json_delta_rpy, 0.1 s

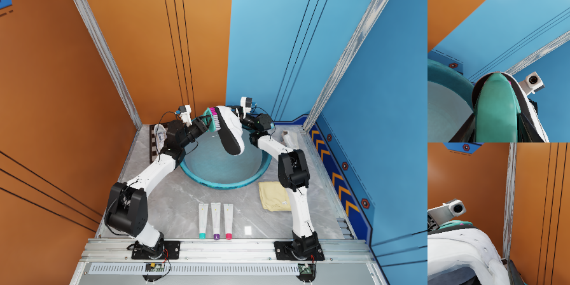R 525 10 341, 22 91 35, 97 -25 5, 22. L 455 83 348, 74 -67 5, -42 -40 82, 43. Camera -124 57 882, 64 1 -77, 1 -100 0

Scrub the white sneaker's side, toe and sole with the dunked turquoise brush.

{"right": {"grip": 0.00}, "left": {"position": {"x": -11.9, "y": -4.4, "z": -2.9}, "grip": 0.00}}
